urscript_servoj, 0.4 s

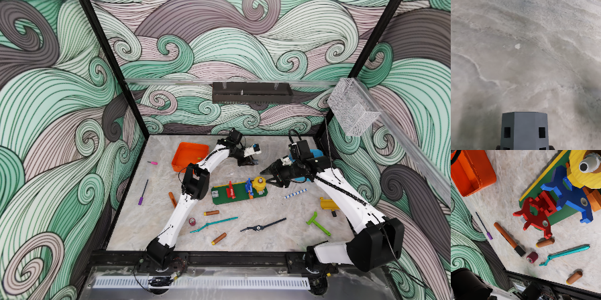R joints 17 80 71 -52 -36 61, 283 -117 220, 22 67 -70, -48 -56 -68, 44. L joints -29 157 144 -46 40 47, 484 -98 57, 3 -75 -66, -100 -4 0, 29. Camera -135 54 887, 65 0 -76, 1 -100 1
servoj([0.2940, 1.3931, 1.2314, -0.9013, -0.6271, 1.0610]) # right
rq_move(137) # right
servoj([-0.5068, 2.7455, 2.5166, -0.8079, 0.6972, 0.8120]) # left
rq_move(178) # left

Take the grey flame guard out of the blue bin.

servoj([-0.5306, 2.8503, 2.6615, -0.9074, 0.6563, 0.8424]) # left
rq_move(255) # left
